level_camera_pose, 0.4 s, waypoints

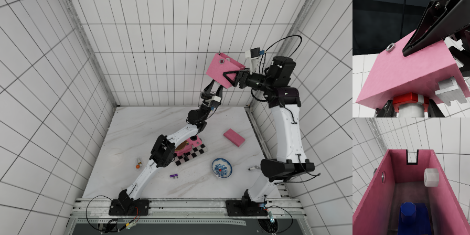R 230 353 549, -74 11 66, 66 29 69, 63. L 196 410 557, 34 -86 37, 94 28 -20, 40. Camera 882, 0 76 64, 100 0 0
R558588387426511566566529569063 L549602389534414537594528480040

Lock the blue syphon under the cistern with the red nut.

R558588387426511566566529569021 L549603389533413537594528481052
